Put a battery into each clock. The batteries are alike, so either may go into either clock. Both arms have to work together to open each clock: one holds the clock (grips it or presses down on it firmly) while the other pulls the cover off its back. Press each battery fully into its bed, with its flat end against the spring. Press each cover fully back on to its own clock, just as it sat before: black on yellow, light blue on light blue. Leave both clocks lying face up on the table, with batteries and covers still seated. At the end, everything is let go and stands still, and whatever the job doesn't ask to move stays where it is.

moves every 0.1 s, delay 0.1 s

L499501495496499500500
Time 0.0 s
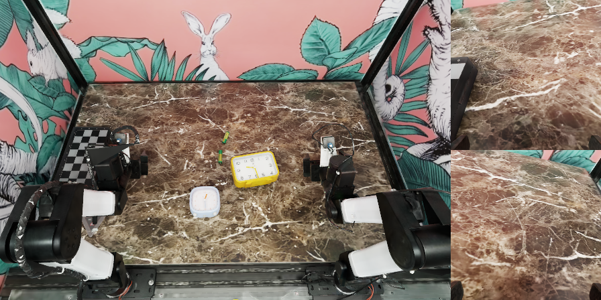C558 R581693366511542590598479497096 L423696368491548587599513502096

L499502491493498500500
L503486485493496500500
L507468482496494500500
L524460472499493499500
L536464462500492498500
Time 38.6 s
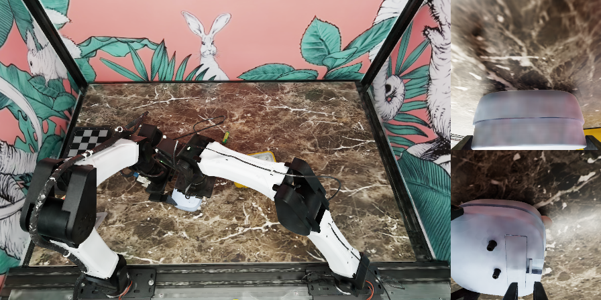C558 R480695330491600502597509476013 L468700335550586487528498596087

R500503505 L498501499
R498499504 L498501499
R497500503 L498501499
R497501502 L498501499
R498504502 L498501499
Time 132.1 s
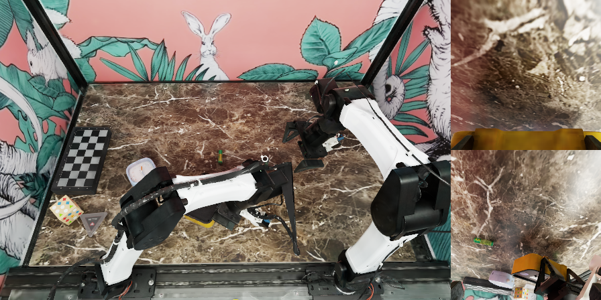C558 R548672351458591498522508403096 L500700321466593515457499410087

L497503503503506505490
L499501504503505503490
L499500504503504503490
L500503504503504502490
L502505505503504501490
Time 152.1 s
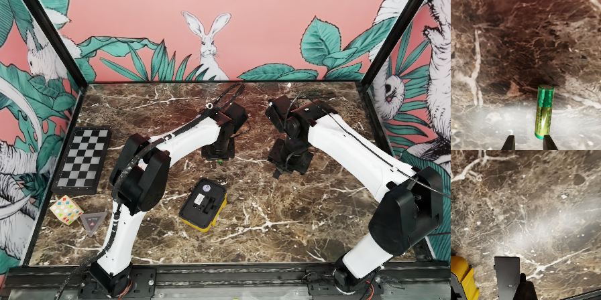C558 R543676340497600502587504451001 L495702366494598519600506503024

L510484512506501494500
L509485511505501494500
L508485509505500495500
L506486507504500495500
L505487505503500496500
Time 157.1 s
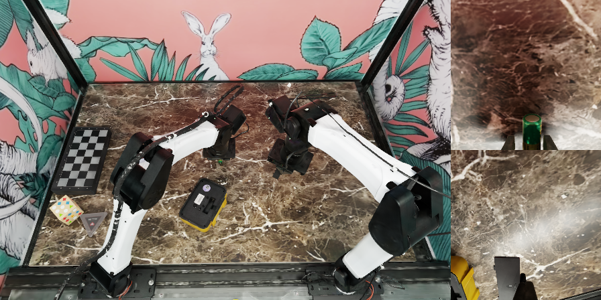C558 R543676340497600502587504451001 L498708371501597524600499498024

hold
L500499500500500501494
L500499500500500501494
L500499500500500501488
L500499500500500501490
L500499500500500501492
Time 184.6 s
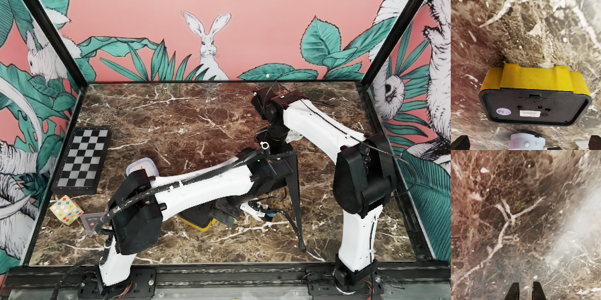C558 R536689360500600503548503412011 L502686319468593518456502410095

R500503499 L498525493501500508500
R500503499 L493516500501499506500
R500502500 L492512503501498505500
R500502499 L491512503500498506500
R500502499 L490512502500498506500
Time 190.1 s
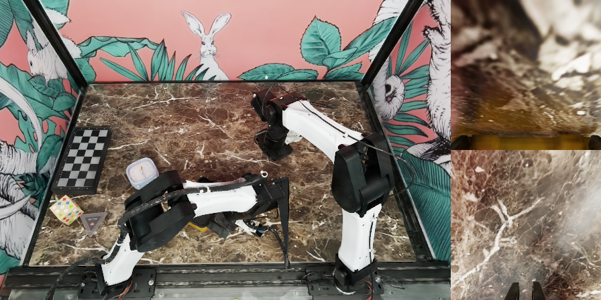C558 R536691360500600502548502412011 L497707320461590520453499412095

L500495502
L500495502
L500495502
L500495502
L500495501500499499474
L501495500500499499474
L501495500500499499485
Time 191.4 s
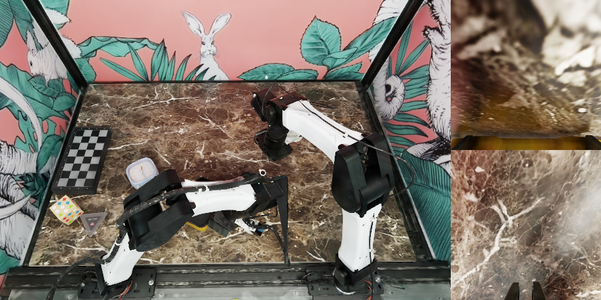C558 R536691360500600502548502412011 L496707320462590519454499411087

L500497501
L500498501
hold
hold
hold
hold
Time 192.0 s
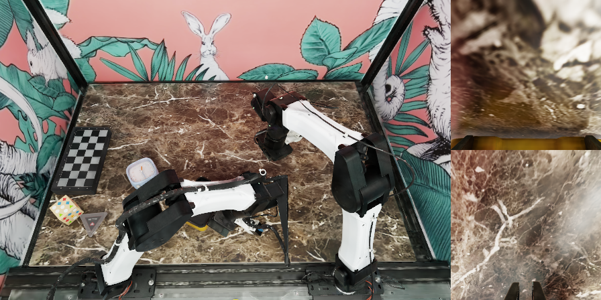C558 R536691360500600502548502412011 L496707320462590519454499411087

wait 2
L499497495497499500490
L498495490494498500490
L514482493489490486490
L531471497485482472490
L545458508485474457490
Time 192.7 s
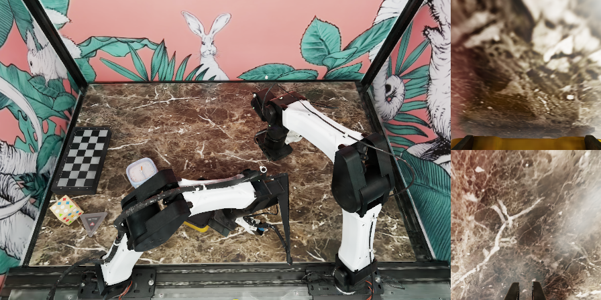C558 R536691360500600502548502412011 L498704319466593513457497410087

L552451516486470449490
L550452518488470446490
L550454519491471444490
L543460517495473444490
L538464515498475446490
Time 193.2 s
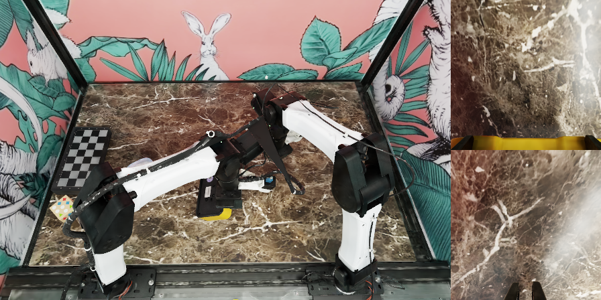C558 R536691360500600502548502412011 L508684328520598502495503400087

L534468516503477449490
L534468520508477452490
L532469520511479455490
L530467521514479456490
L528467519516481457490
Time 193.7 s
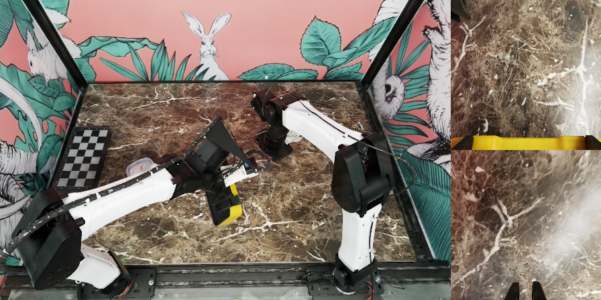C558 R536691360500600502548502412011 L510680329557580519529503404087

L526465517517481458490
L525467510516485462490
L524469504515488465490
L521474501512493472490
L519479498509498478490
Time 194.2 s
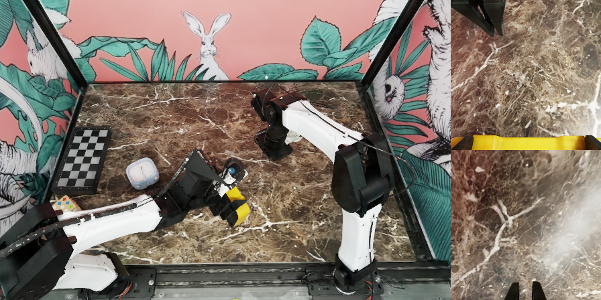C558 R536691360500600502548502412011 L510682329569559541550502413087

L517478500508500483490
L516478501507501485490
L515478502506502487490
L515479501506502487490
L516479502507503487490
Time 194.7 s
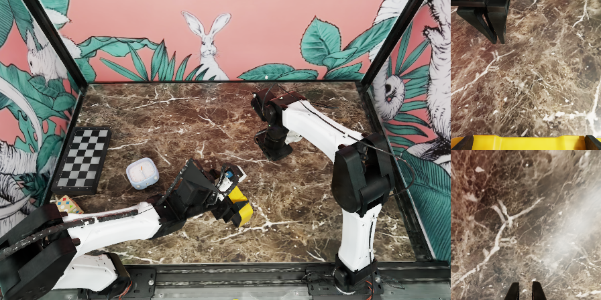C558 R536691360500600502548502412011 L511682329572553545553501415087

L517478502507503486490
L516484503507503487490
L515491503506503488490
L512498501505503491490
L510501499503503493490
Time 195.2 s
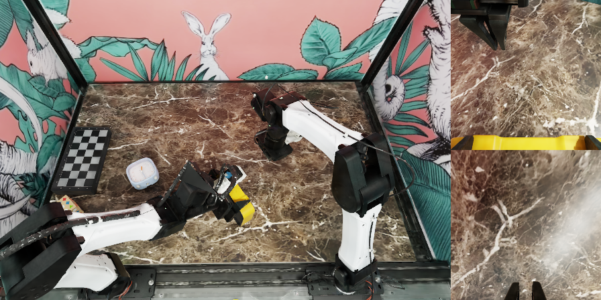C558 R536691360500600502548502412011 L512682329574549547553501415087

L510497499503503493490
L510497499503503494490
L509497498503503494514
L509496498503503494510
L508496498503503495508
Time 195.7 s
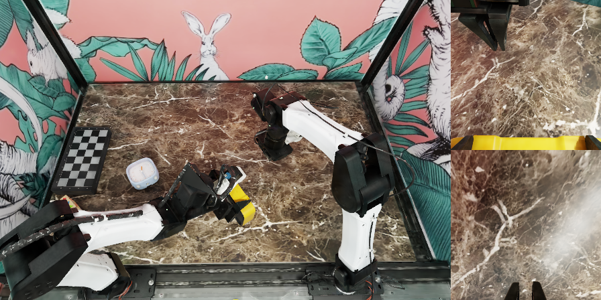C558 R536691360500600502548502412011 L513682330574547547553500415091

L508498498502503496500
L507499498502503496500
L506497498502502496500
L504495499502502497500
L503495500
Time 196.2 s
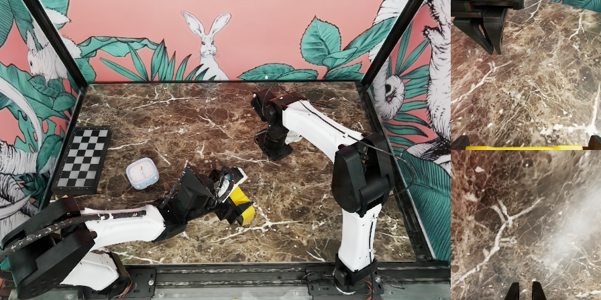C558 R536691360500600502548502412011 L514683329576545546552500415095

L502496500
L501497501
L501498501
hold
hold
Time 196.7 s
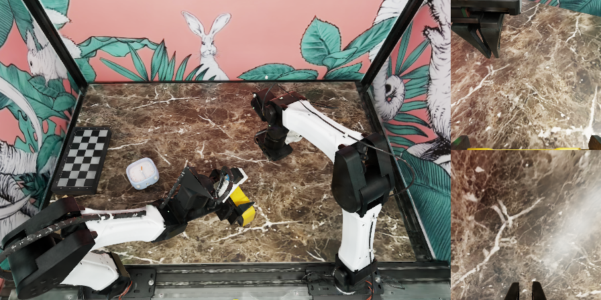C558 R536691360500600502548502412011 L515682329578543546551500414095

L497500499499499501500
L494501498
L492489498498499503500
L490476497497499504500
L494465500499499501500
L500459504501499498500
L499478503
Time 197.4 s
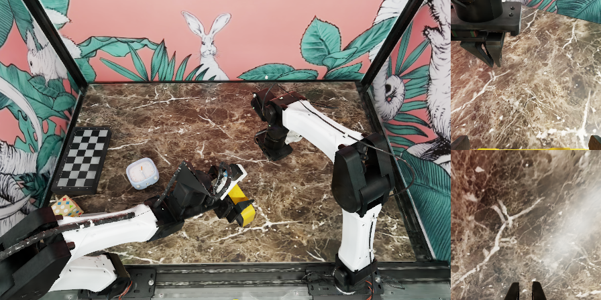C558 R536691360500600502548502412011 L514673328578542546550500414095

L497494501
R498491492496500501510 L488501506498496503500
R497483483492500503510 L482500512498493502500
R486461473488499510534 L466498526499487501500
R476443466487499517529 L451498538499482501500
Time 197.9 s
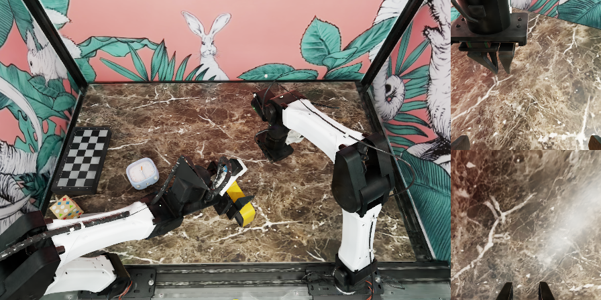C558 R536689357499600497548498412027 L513671330577543547552500415095

R460436458486499528540 L438500547499478501500
R449438450485499537528 L434502549498477501500
R441451444483498542534 L432503549498476501500
R435462443482496544521 L432503549499476501500
R446493448482496536510 L434503546499476501500
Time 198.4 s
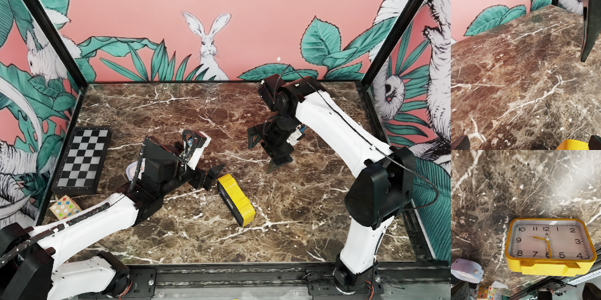C558 R523667343464592484549504413091 L489669351559541569576500435095

R456516457485496529500 L438503544499477501500
R475528472489498517500 L454503534498483501500
R487528484493499508500 L467500526499487501500
R490513497499500506500 L482493516501492500500
R491504500500500505500 L490493509501495500500
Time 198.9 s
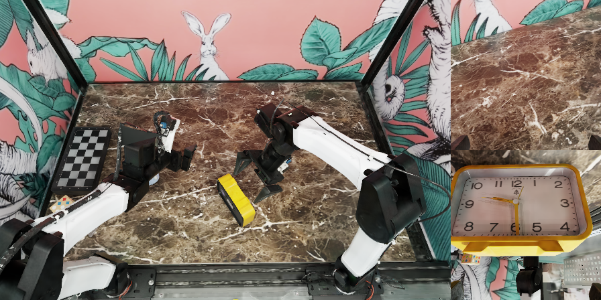C558 R515675327446578467550498414096 L470672364541544580589500454095

R491499501500500504500 L493494506501496500500
R492497500500499504500 L494494506501497500500
R493498499499499503500 L494494506501497500500
R493498499499499503500 L494494506501497500500
R494498499 L495495505500497500500
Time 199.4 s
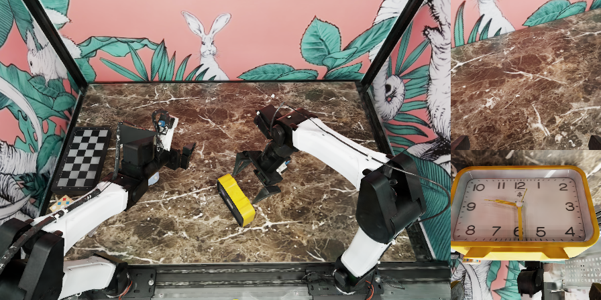C558 R514676328445577468550500414096 L469671365540543581589500455095

R496499500 L496498503
R498500501 L497501501
L498504499
L499504498
L500503499
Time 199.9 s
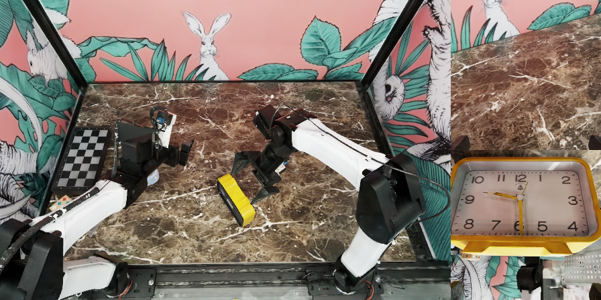C558 R513675327443575467551500414096 L468669367539543582590501457095

L500502499
hold
hold
hold
hold
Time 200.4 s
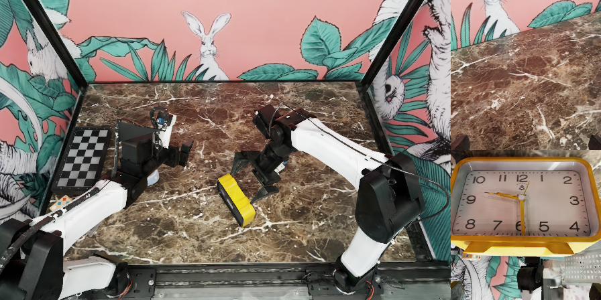C558 R512676327443575467551500414096 L468670367538543582590500457095

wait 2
R497501502502500501500
R493503505504500502500
R488506503505500503500
R485509500505499503500
R490511495
R495511492500499500500
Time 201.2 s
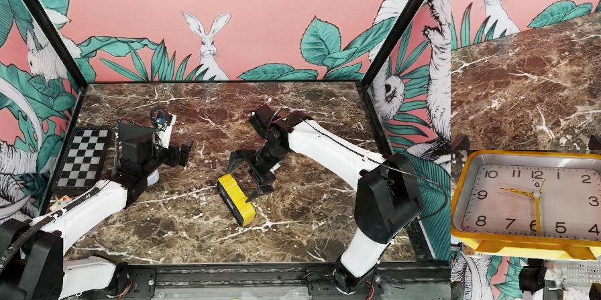C558 R509677328441575470552506415096 L468670367538543582591500457095

R499508494
R501504496
R501504496
R502504496
R502504496
R502504496
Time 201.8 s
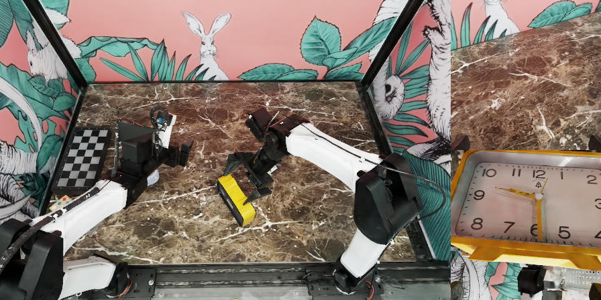C558 R508678328441575470552507415096 L468670367538543582591500457095

R502503496
R501501497
hold
hold
R500498500
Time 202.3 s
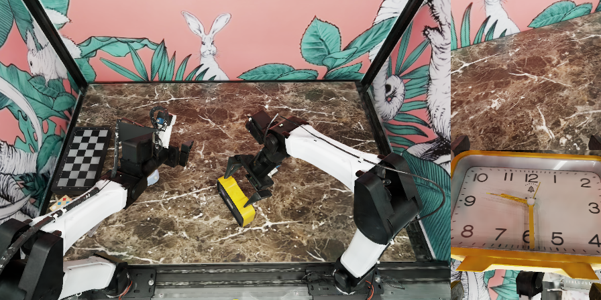C558 R508679326442575469552505415096 L468670367538543582591500457095

R500498500
R500498500
R500498500
R500498500
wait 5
R501501500
R501503501
R501506501499500498500
R500508501498500498500
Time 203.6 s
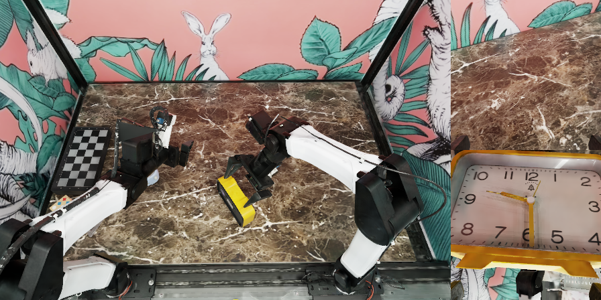C558 R508679326442575469552505415096 L468670367538543582591500457095

R500511501497500497500
R500514501497500497500
R501515501496500497500
R501515501496500497500
R501513501497500497500
R501511501497500497500
R501510501497500497500
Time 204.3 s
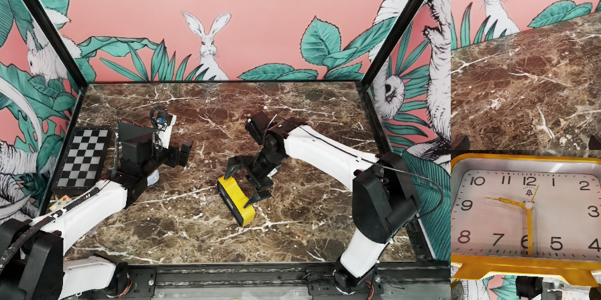C558 R508680326442575468552504415096 L467670367538544581591500457095

R501510501497500497500
R501510501497500497500
R501508501
R500503501499500499474
R500502502500500499474
R500502502501500499484
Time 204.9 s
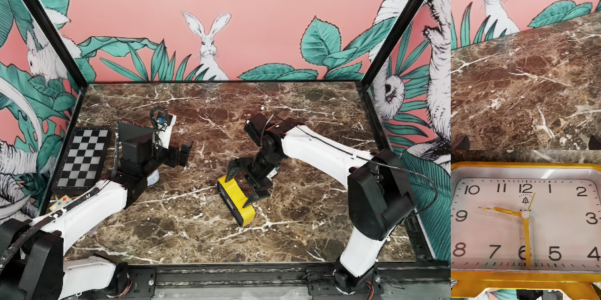C558 R508682326444575466552500415087 L467670366538544581591500457095

R500502502501500500484
R501502501501500500484
R500502501
R501502501
R500502501
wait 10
R505500497499500497490
R509498494497500494490
R515493496501499486490
R521488499505497479490
R524488508517492465490
R524490515526488455490
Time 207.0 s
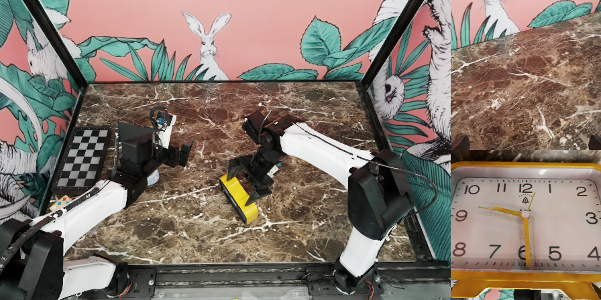C558 R510682328453583469554500416087 L467670367538544582591500457095

R515493522535486454490
R511495528541486457490
R512500531545488461490
R512502535549489464490
R514507535552490466490
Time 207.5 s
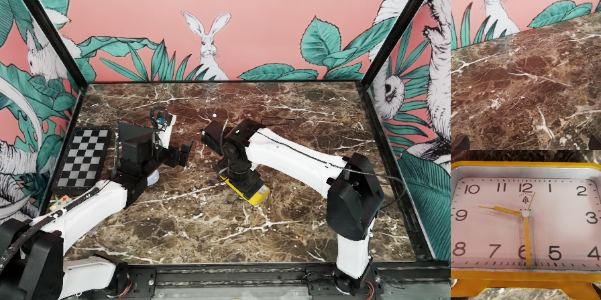C558 R510685334504600508573503432087 L467670367538544582591500457095

R517512532553490467490
R520515528547491472490
R519512526543491477490
R516504520530494484490
R513500512519495489490
